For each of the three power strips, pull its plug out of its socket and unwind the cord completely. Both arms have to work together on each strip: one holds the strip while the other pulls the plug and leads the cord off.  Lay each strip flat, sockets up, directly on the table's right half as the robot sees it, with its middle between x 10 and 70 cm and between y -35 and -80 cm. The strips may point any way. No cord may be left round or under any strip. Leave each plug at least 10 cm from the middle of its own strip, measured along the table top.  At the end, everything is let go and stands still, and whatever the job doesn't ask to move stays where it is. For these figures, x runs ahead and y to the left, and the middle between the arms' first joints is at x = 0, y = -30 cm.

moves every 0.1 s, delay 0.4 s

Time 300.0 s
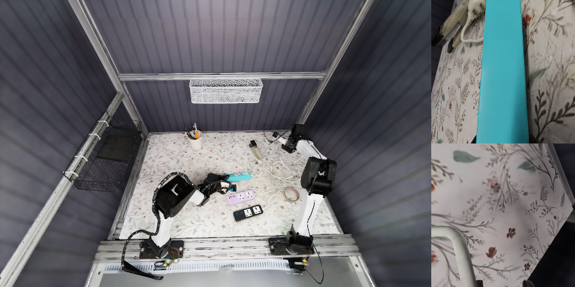C551 R614709416516580557555444563029 L519722361568542560509577437030

R493529497494499502500 L499502499
R493529496494499502500 L499502499
R493529496493499502500 L499502500
R493527495494499502500 L499502500
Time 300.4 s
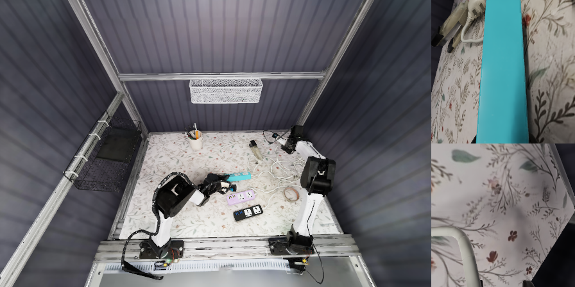C551 R614711417517580558555444562029 L519722361568542560509577437030

R494518496495499501500 L500502499
R496507497 L500502499
R498500498 L500502499
R500498499
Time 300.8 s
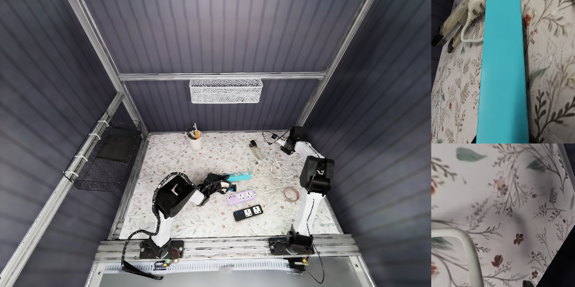C551 R613715417516581556555445564029 L519722361568542560509577437030

R500498499
R500498499
R500498500
R500497501
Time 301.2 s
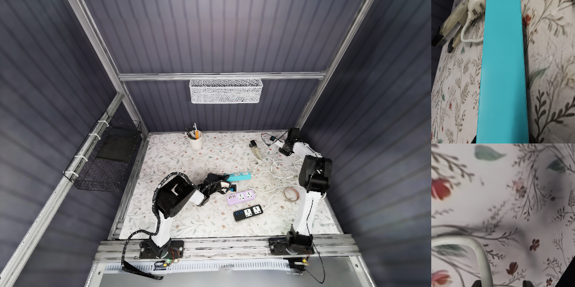C551 R612719416515583554554448566029 L519722361568542560509577437030

R500497501
R500497501
R500497502
R500497502
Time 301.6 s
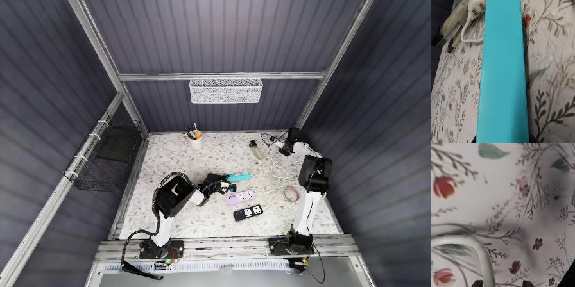C551 R612719415515584553554448566029 L519722361568542560509577437030

R500497502
R500497502
R500497501
R500497502
R500497501
R500497501
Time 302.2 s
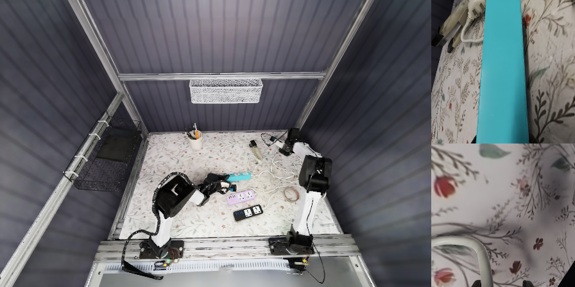C551 R612719415515584553554448566029 L519722361568542560509577437030

hold
hold
hold
hold
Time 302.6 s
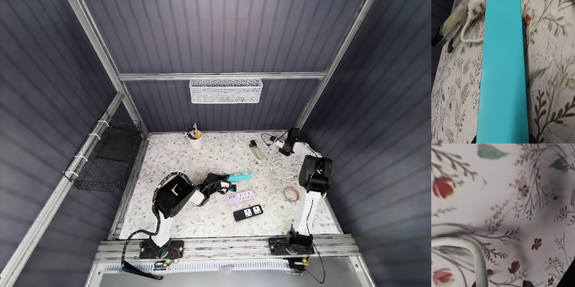C551 R612719415515583553554448566029 L519722361568542560509577437030

L500498502500500501514
L499496503500500501513
R500493497 L493498501500500501512
R499487495 L488495500
R498479490 L481493498
R497470487 L473491497
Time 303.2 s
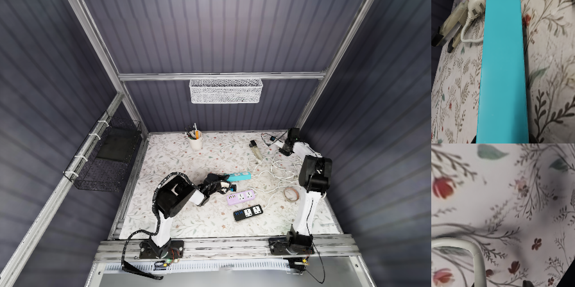C551 R612719415515583553555448566029 L519723361568543560508576436036

R496461483 L468482493
R495459480 L468473488503501500500
R495457476 L471457481504502500500
R495455473 L477442477506503498500
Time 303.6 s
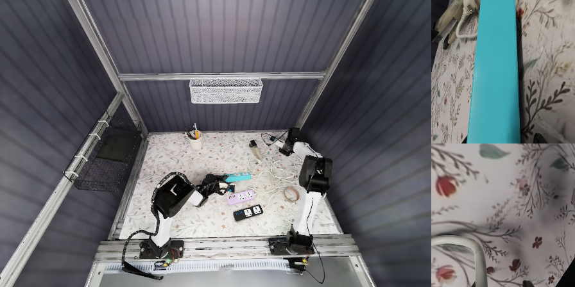C551 R612717415515584553555449566029 L516723359568543559509575435042

R495451473 L484427481509503496500
R495445474 L488420487511503494500
R496443479 L490429492510502495500
R497445480 L490442492508502497500
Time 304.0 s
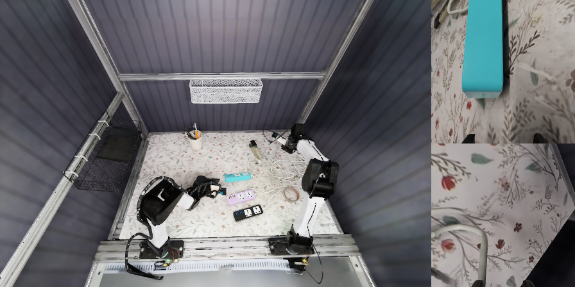C551 R610703411515582555554447565029 L503722352564551557506570429042

R498465482 L495459496507503498500
R499485485496501500500 L500466502509503497500
R500499487496501500500 L505467508511502496500
R500502491497501500500 L507463511513502494500
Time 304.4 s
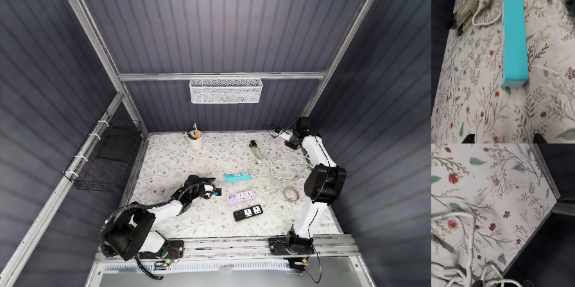C551 R609686406515582556554446565029 L497705346566549558508572431042

R501499494 L508460513514502493500
R501499495 L509459514515502493500
R501499496 L509460514514502492500
R501498497 L508464513513501493500
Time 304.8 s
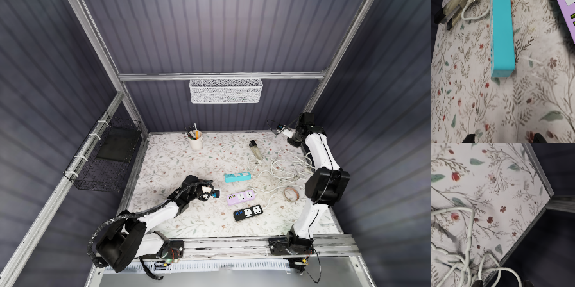C551 R608680403514583554555447565029 L495706343564554554505568427042

R501498498 L505475509509501495500
R500499498 L503487505505501497500
L501495502
hold
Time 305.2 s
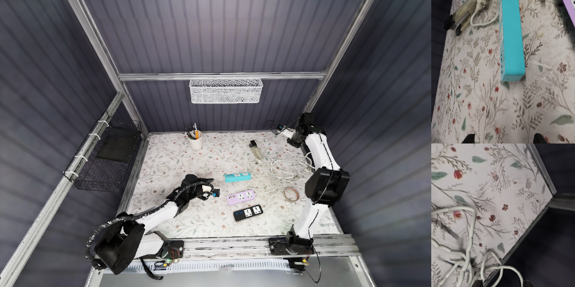C551 R608680403515583553555448566029 L496701344566549557505572431042

hold
hold
hold
hold
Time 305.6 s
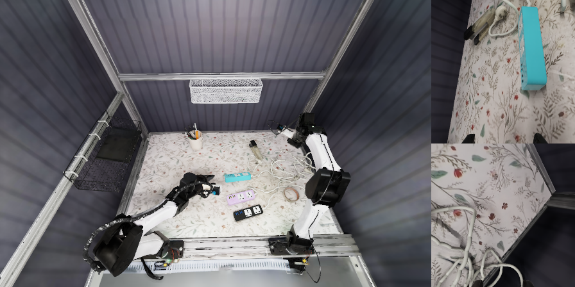C551 R608680402515583554555448565029 L497696346568543559507576436042

hold
hold
hold
hold
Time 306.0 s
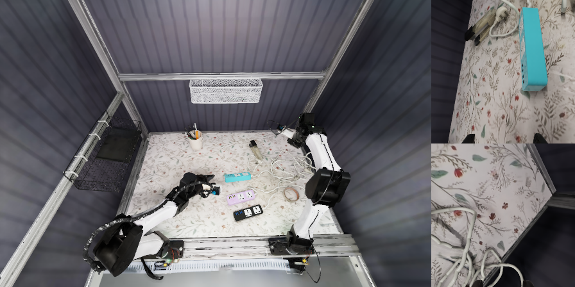C551 R608680402515583553555448565029 L497695346569543559507576436042

hold
hold
hold
hold
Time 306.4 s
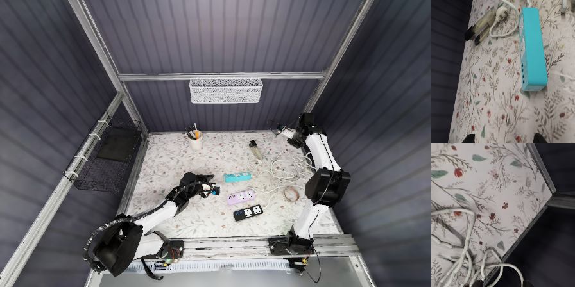C551 R608680402515583553555448565029 L497695346568543559508576436042

hold
hold
hold
hold
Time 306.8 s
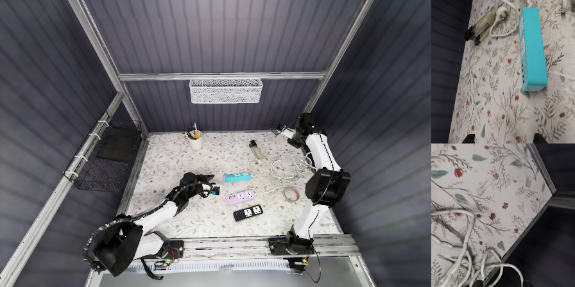C551 R608680402515583553555448565029 L497695346568543559508576436042

hold
hold
hold
hold
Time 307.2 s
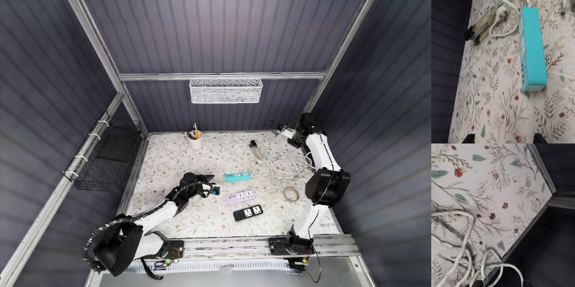C551 R608680402515583553555448565029 L497696346568543559507576436042

hold
hold
hold
L508504506493496502460
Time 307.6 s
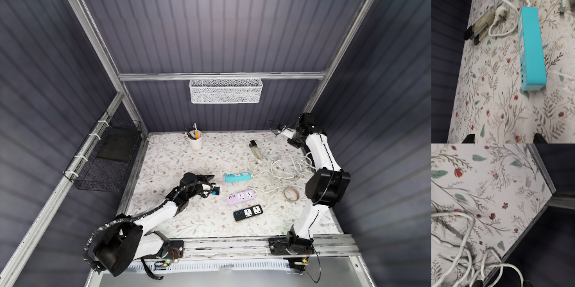C551 R608680402515583553555448565029 L497696346568543559507576436042

L515507512485492504460
L523513520475487506481
L527521520468484509500
L527531521460480511500
L526537519456478514500
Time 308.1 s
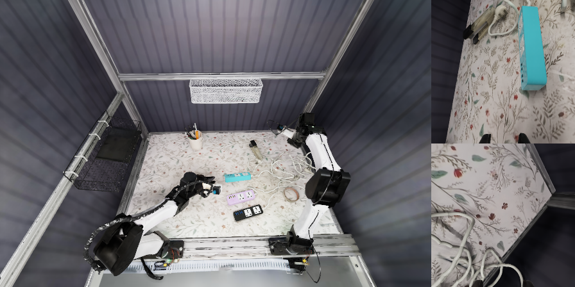C551 R608680402515583554555448565029 L498695347567545559508574434010

L524541517452476515500
L523542512450476516500
L518545504452478516500
L514546496454480517500
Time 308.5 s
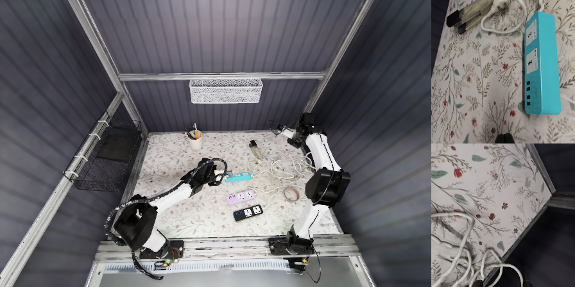C551 R608680402515583554555448565029 L510695359558563552515555417000

L503551478464487514500
L496552466474492511500
L490550455482497509500
L496543460489499506500
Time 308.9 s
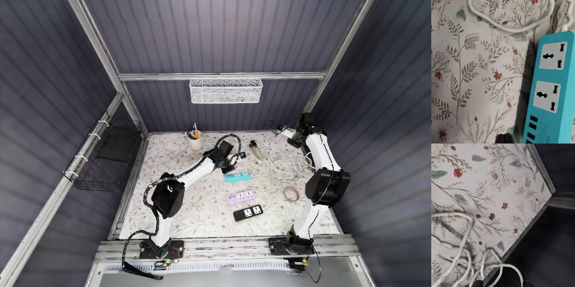C551 R608680402515583554555448565029 L523702373543584533531521407000

L500531467494500503500
L504517475
L504507481
L501508482
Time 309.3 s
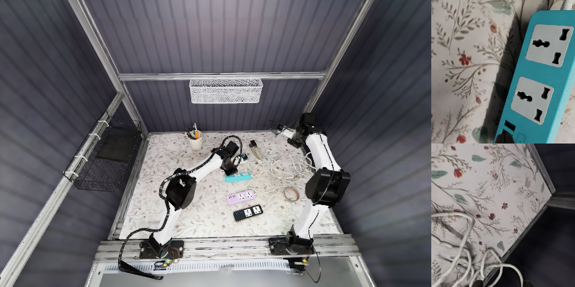C551 R608680402515583554555448565029 L523716367532594515539502408000

L500508484
L498508485498501503500
L497508486498501503500
L496508487498501503500
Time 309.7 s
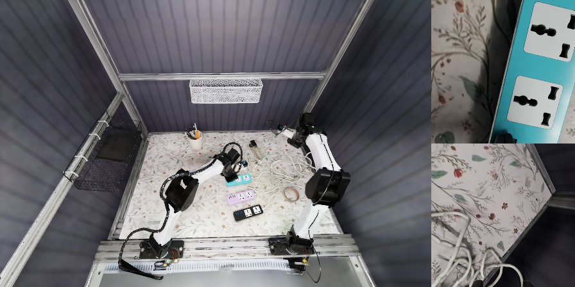C551 R608680402515583554555448565029 L524722362532594513540500408000

L496508487498501503500
L496508487498502504500
L496507488497501504500
L496507489497501504500
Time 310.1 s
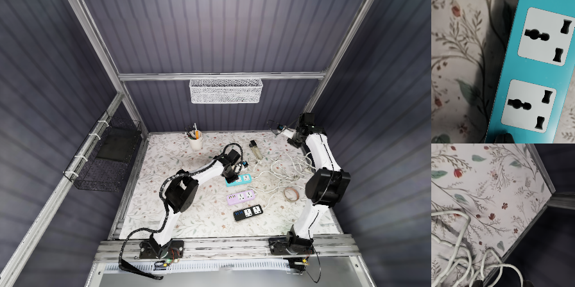C551 R608680402515583554555448565029 L525722361533593514540500408000

L495507491497501503500
L494507493497501503500
L494507493497500503500
L494506494497500503500
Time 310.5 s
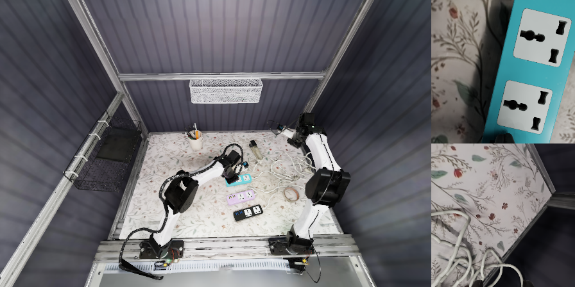C551 R608680402515583554555448565029 L526722360533593515539501408000

L494506494497500503500
L495506495497500503500
L495506495497500502500
L495506495497500502500
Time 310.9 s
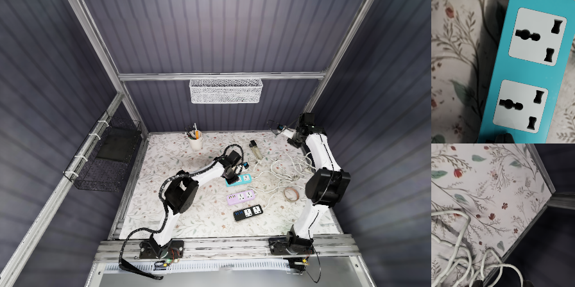C551 R608680402515583554555448565029 L526722360533593515539501408000

L495506495497500502500
L495506496498500502500
L496506496
L496505497
L497505498
L497505498
L497505498
L497505498
